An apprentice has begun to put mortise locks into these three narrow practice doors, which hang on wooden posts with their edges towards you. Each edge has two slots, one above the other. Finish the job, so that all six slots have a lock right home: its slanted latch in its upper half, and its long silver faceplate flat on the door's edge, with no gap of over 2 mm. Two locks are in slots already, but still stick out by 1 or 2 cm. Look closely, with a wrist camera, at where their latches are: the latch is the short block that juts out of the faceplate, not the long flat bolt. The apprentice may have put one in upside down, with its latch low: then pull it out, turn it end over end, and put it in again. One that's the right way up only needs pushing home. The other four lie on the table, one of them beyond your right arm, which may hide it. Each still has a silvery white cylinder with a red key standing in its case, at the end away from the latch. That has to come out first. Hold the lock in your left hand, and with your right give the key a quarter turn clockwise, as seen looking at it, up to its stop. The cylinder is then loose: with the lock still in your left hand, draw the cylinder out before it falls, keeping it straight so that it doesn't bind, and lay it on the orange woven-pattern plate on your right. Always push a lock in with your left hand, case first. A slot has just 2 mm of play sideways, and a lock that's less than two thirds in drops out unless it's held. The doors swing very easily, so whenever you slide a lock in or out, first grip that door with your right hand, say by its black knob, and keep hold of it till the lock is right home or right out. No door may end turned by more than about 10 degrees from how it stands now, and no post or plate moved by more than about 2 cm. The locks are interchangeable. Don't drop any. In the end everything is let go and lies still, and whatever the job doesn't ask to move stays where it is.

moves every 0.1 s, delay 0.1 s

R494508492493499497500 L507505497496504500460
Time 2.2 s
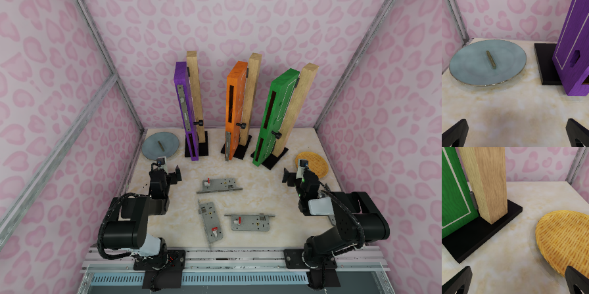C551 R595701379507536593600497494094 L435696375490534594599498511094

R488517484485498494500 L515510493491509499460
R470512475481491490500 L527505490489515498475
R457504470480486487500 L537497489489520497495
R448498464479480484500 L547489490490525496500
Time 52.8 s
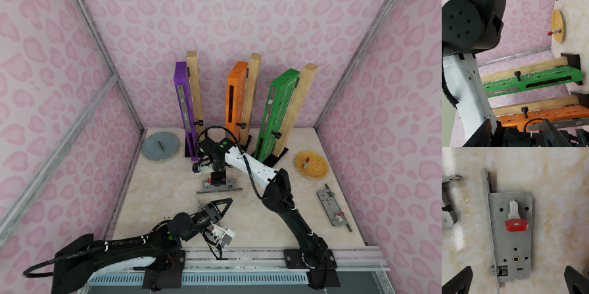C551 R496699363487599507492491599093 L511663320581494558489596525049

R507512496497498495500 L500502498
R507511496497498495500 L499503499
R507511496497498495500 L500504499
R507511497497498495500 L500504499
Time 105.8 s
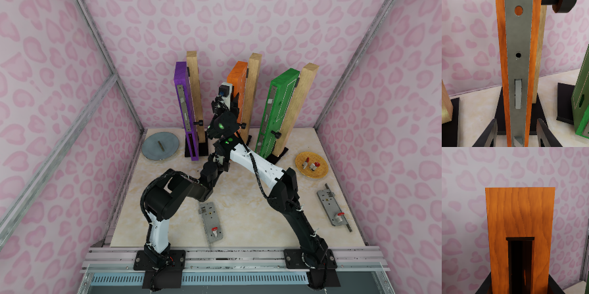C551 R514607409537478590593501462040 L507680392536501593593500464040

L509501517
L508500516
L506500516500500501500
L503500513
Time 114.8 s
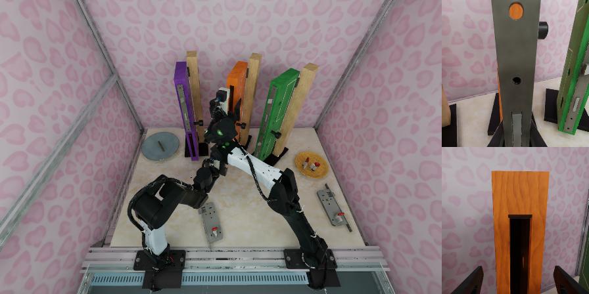C551 R512611404538478590592498461071 L505674382544497590590498456020

R501455440509490492500 L494483485491515498490
R509451436512487488500 L496487482488516498490
R512452433515485484500 L498494479485518499490
R517459428518483480500 L498495477481519499490
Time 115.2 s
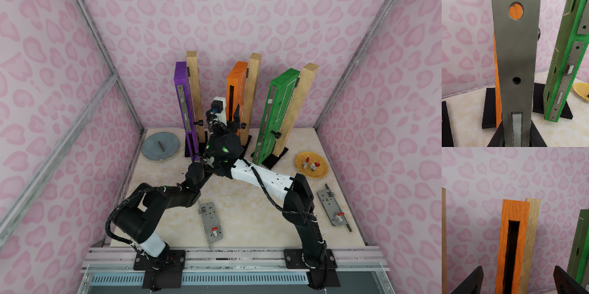C551 R510604386526472593595487470071 L502669378555503583583491445020

R521462424521481477500 L498495475479519499490
R528472423525480476500 L499491472477518498490
R533479423529479475500 L501483470477518497490
R534493424533478475500 L504472467476517496490
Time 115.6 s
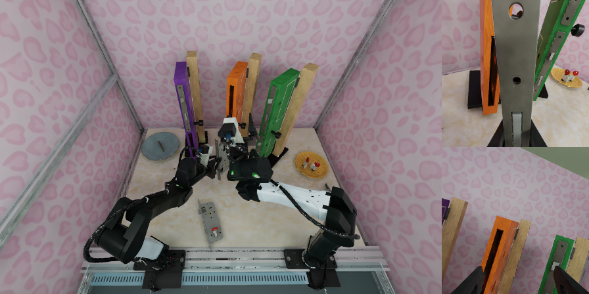C551 R519599364501456590593468484071 L500669371568518571573477436020

R532503424535477475500 L505465463474517495490
R526515426537476474500 L507460455471516495490
R524523427538477474500 L507460449468516495490
R516532429538477472486 L509460440464515496490
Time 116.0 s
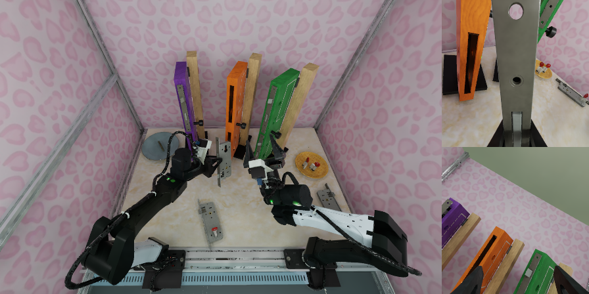C551 R532604343469436571585448490071 L501658362578528556562459433020

R508539429537476470486 L511460433460515497490
R498545434534476468492 L514459426458514499490
R492550438531477466500 L517458418456515501490
R486550444528479467500 L519459411454514503490
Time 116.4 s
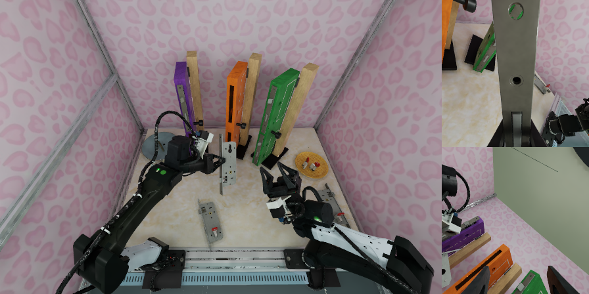C551 R538617326439432540569429484058 L505642349585538538553438442020

R484549449526481468500 L518463410452514506490
R483538459521485474500 L519471418456513507490
R485528469516489480500 L519478427460512508490
R488519480510492487500 L511490446470509508490
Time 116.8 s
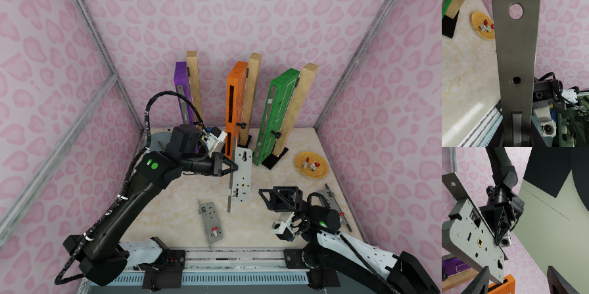C551 R536628312418444512552419473058 L515623327589544513545422456020

R491513489505495492500 L505495462478507506490
R495509495501497495500 L497502476485504505490
R496507499499499496500 L495505482488503504490
R497506500498499497500 L495504485491503503490
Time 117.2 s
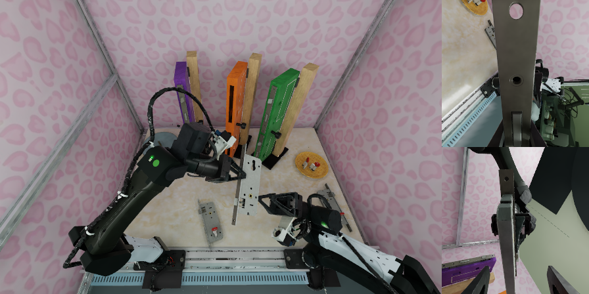C551 R534630308414448503548418468058 L519619319588548502545418466020

R498505500 L495503486492503503490
R498504500 L496503486492504502490
R498504500 L496503486493504502490
R499503500 L496502487493504502490
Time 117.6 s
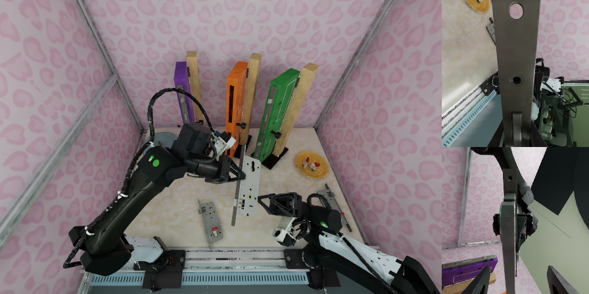C551 R534630308414449503547418468058 L518620318587549501546417468020

R499502500 L497501489495503501490
L498500492496502501490
L499501495
L499501497
